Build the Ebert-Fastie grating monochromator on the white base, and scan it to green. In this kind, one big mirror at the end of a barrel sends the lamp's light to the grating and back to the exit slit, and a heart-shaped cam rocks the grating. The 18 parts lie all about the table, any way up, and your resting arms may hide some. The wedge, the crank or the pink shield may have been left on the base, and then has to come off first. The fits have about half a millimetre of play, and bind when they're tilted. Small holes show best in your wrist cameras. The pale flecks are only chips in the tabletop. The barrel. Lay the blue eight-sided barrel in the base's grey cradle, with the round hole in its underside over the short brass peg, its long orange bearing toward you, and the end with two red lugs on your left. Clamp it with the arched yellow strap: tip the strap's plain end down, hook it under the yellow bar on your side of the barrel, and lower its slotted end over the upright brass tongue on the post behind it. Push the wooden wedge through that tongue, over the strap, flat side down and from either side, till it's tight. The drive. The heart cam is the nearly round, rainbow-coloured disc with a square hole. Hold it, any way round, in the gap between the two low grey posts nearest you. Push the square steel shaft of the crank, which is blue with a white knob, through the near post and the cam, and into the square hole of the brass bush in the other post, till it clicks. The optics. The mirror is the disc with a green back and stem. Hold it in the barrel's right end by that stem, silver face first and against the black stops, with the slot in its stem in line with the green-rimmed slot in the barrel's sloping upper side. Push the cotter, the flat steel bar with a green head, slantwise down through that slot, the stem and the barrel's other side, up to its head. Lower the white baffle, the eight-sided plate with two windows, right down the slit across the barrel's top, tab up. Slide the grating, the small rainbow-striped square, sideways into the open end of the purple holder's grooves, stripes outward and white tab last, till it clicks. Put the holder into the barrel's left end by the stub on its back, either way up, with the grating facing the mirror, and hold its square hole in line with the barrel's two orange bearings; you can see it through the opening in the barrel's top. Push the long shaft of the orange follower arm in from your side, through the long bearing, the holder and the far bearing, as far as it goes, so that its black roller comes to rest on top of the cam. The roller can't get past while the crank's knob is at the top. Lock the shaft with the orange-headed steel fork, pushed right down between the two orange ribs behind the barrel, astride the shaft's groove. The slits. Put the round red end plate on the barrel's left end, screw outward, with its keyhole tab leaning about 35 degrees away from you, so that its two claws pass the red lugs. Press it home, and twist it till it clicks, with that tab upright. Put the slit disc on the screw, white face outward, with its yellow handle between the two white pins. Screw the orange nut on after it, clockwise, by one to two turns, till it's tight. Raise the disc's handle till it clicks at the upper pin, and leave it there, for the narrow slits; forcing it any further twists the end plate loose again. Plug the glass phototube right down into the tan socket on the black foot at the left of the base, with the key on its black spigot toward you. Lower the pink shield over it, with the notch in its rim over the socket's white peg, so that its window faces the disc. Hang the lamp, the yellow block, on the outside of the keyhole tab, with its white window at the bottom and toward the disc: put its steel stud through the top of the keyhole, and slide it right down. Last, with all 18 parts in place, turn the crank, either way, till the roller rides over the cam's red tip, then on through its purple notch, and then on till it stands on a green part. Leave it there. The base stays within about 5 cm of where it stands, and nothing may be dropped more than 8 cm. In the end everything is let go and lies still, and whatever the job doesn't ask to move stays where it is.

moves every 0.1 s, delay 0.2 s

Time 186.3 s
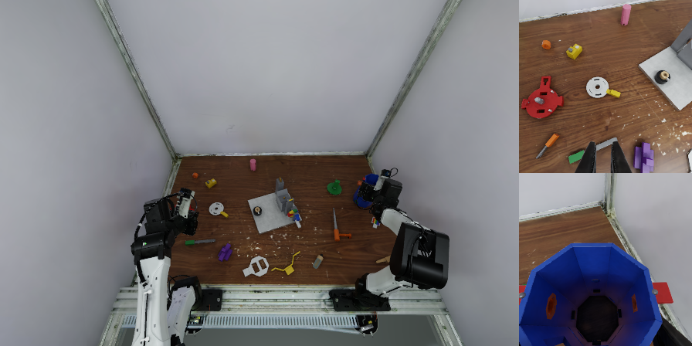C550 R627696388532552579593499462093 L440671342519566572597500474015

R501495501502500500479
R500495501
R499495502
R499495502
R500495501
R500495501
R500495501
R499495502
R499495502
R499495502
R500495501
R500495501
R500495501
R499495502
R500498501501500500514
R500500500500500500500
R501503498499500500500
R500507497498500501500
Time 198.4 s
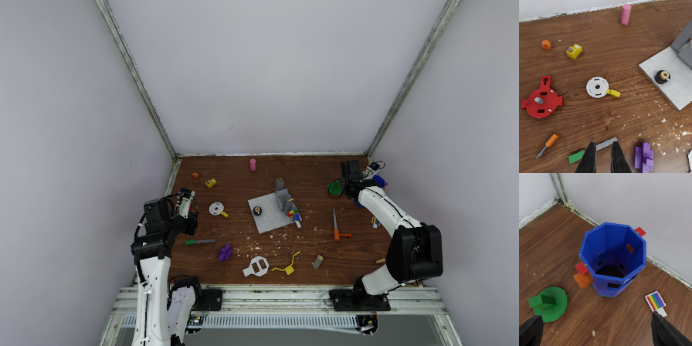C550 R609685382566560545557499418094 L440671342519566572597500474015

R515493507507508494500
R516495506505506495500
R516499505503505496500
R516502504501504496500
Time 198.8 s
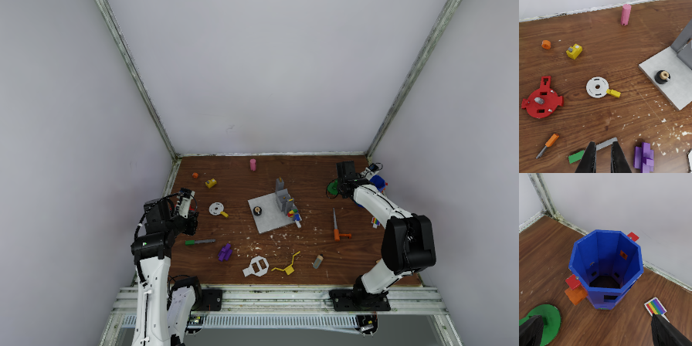C550 R612686385573554542550499413094 L440671342519566572597500474015

R516503502500503496500
R516504502499503497500
R515504502499502497500
R512504502499502497500
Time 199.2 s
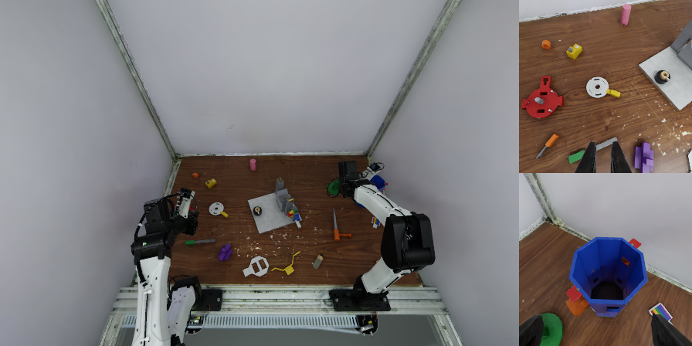C550 R615687386574552542549502413094 L440671342519566572597500474015

R509503501499502498500
R507502501
R506502500
R506501500
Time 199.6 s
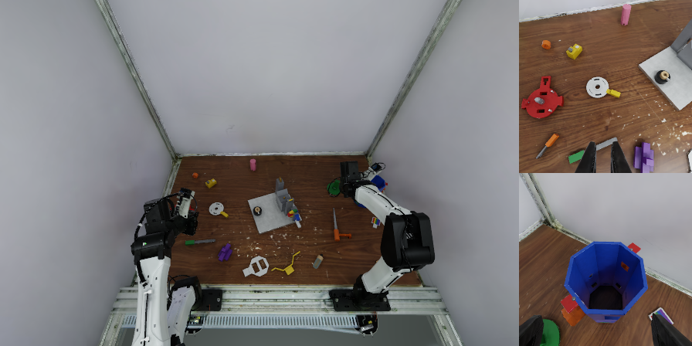C550 R616687387575552542548501412094 L440671342519566572597500474015

R506500500
R507500500
R506500499
R506500500
R506500500
R506500500
R506500500
R506500500
R506499500
R504497500
R503496500
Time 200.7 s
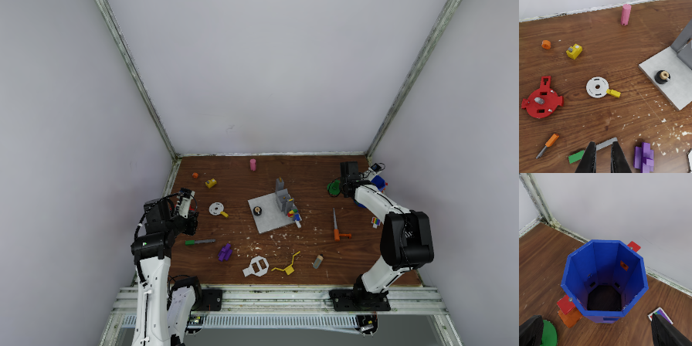C550 R617689387575552541548500412094 L440671342519566572597500474015

R502496500
R502496500
R502496500
R502496500
R502496500
R502496500
R501496500
R501496501
R500496501
R500497501
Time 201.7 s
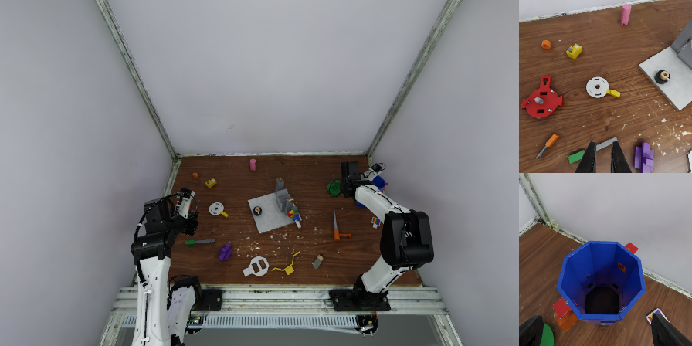C550 R618689387576552540547499412094 L440671342519566572597500474015

R500497501
R500498501
R500498501
R500498501
R500498501
R500498501
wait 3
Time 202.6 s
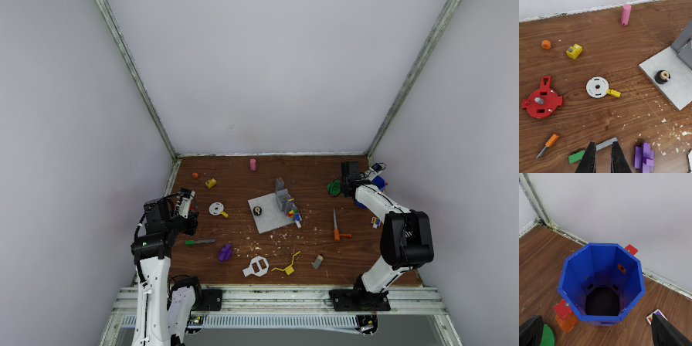C550 R618688387576551540547500412094 L440671342519566572597500474015

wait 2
R503502501
R506504503
R509506504
R510508506
R509509507500499500500
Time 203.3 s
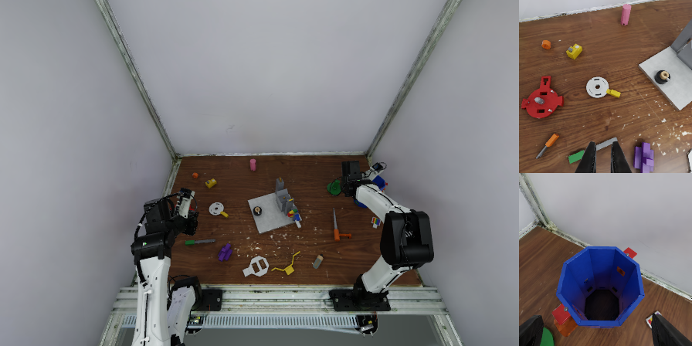C550 R620688387577551539546499411094 L440671342519566572597500474015

R508510507
R507511507
R507511507
R506513507
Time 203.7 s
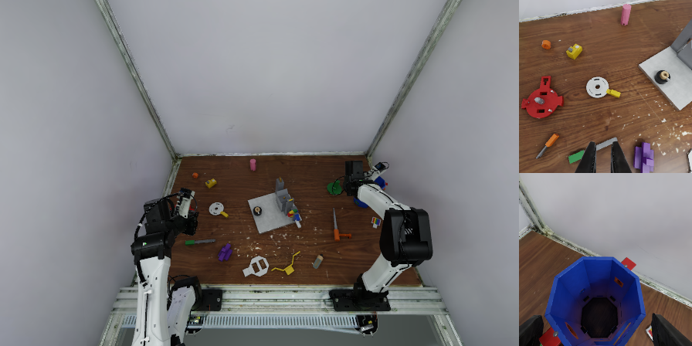C550 R624689389578549538545499410094 L440671342519566572597500474015

R505514507500497502500
R503514506500497502500
R503514506499497502500
R501514504499497502500
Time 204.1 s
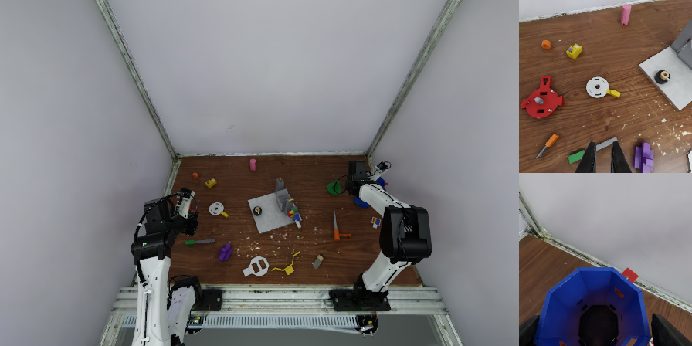C550 R627690391579548538544499410094 L440671342519566572597500474015

R502514504499497502500
R502514504499497503500
R501514503499497503500
R499513502499497503500
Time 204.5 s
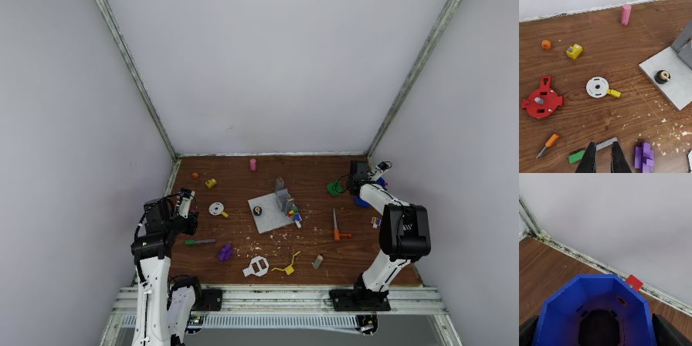C550 R629691392579548538544499410094 L440671342519566572597500474015

R496511502499497503500
R496510501499497502500
R496511501499497502500
R496511501499497502500
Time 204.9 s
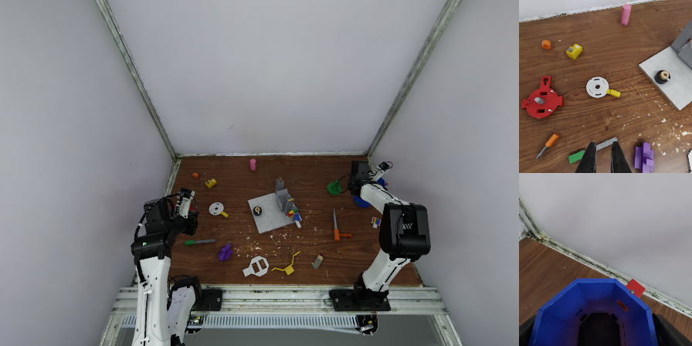C550 R630692392579548538544499410094 L440671342519566572597500474015

R496511500499498503500
R496512499498498503500
R496512499498498503500
R496511499498498503500
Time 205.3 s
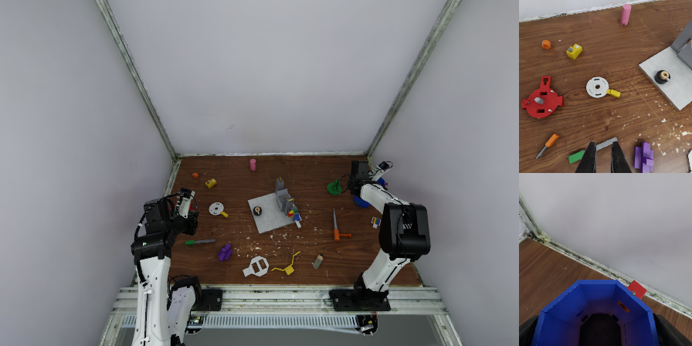C550 R630692393579548539544499410094 L440671342519566572597500474015

R496511499498498503500
R496511499498498503500
R496511499498497503500
R496510499498497503500
R496510499499498503500
R496510499499498503500
R496510499499498503500
R496510499498498502500
R496510499498498502500
R496510499498498502500
R496510499499498503500
R496510499499498503500
R496510499499498502500
R496510499499498502500
R497509499499498502500
R497508499499498502500
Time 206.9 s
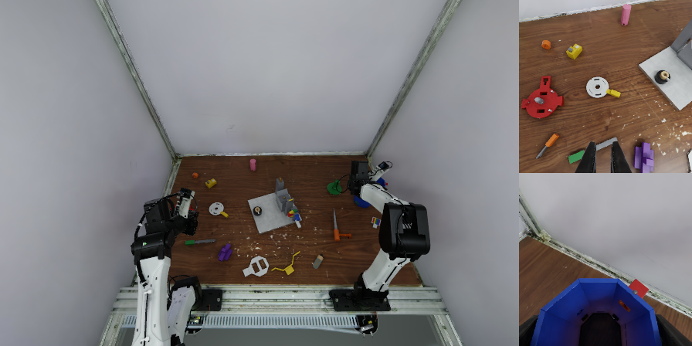C550 R630692393578548539545499411094 L440671342519566572597500474015

R496508500499498502500
R496508500499498502500
R497508500
R497508499499498502500
R497508500499498502500
R497508500499498502500
R497508500
R497508499499498502500
R497508500499498502500
R497507499
R497506500
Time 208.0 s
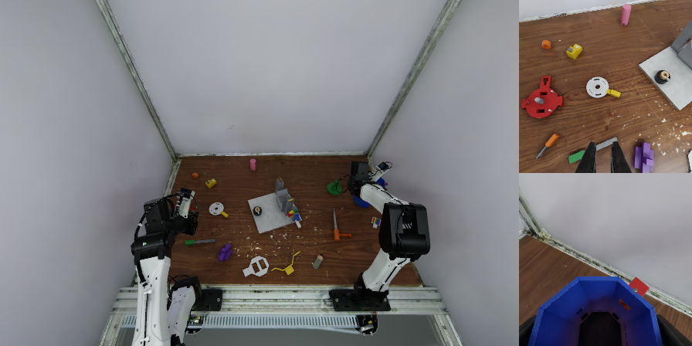C550 R630693393578549539545499411094 L440671342519566572597500474015

R498506500
R498506500
R498506499
R498505499
R498505499
R498505500
R498505500
R498505500
R498505500
R498505500
R498504499
R498503500
hold
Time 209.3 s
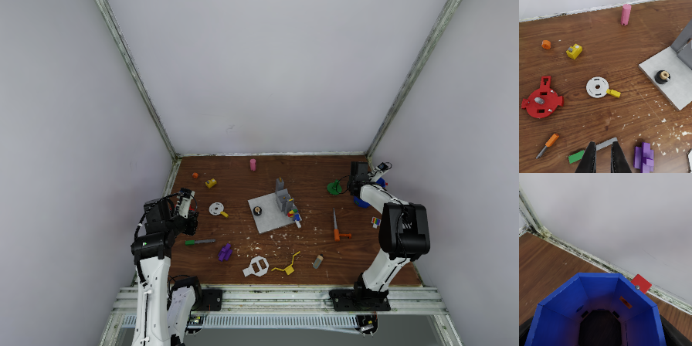C550 R629694393577550539546499411094 L440671342519566572597500474015

hold
R500500500500500500477
R500500500500500500477
R500500500500500500487
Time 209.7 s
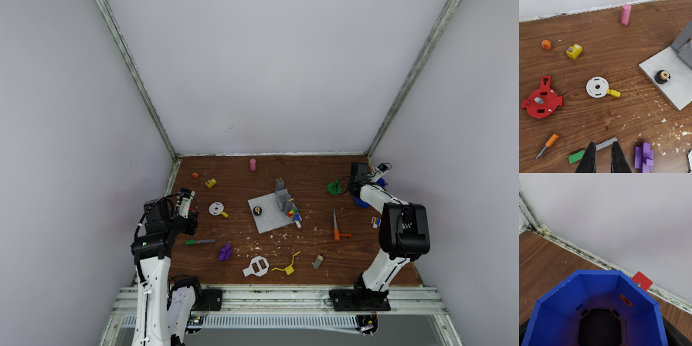C550 R629694393577550539546499411089 L440671342519566572597500474015

R500500500500500500488
R500500500500500500488
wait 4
R499494500
R500489500
R500484500
R500478500
R500479500
R500480500
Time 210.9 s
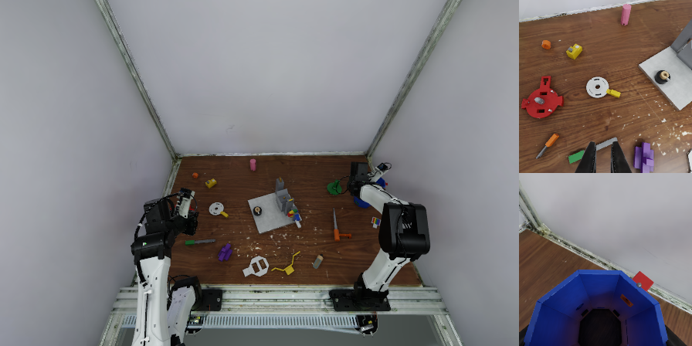C550 R629694392577551539547498411084 L440671342519566572597500474015

R501480501504501500490
R501480501504501499490
R501480501504501499490
R501480502504501499490
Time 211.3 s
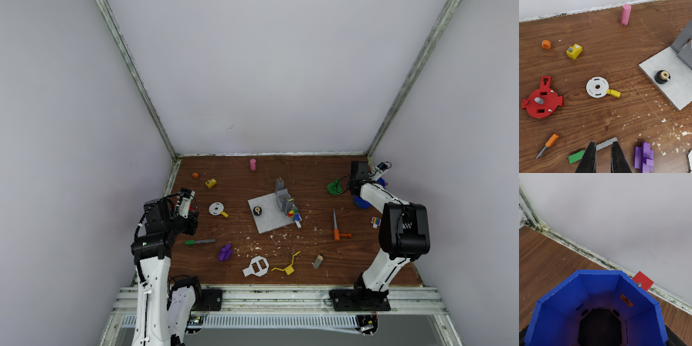C550 R629694392576552538547496412084 L440671342519566572597500474015

R501480501504501499490
R501480501504501499490
R501480501504501499490
R501480501504501499490
R502480501504501499490
R502480501504501499490
R501480501504501499490
R501480502504501499490
R501474502504501499490 L500485498501502502500
R501469501504501499490 L500470497503503504500
R501464502505501499490 L500456496504504506500
R502464503506501499490 L501465496503504505500
R502459503507501499490 L505470498504505507500
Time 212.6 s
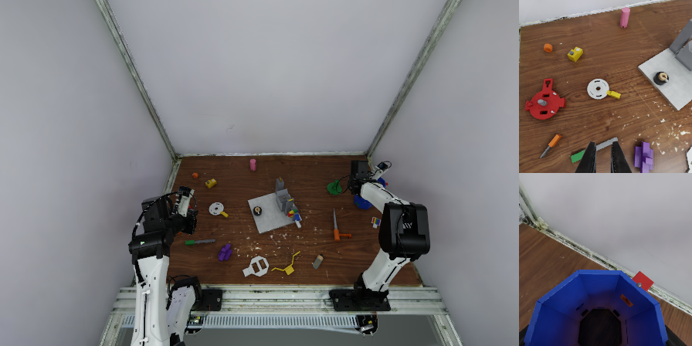C550 R629694392576553537547494412084 L440665342519565574596503473015

R502455502508501499490 L509473500504506509500
R501453502508501499490 L510468503506507510500
R501434510514501497490 L515458511512508512500
R500416518519500496490 L519455518515507514500
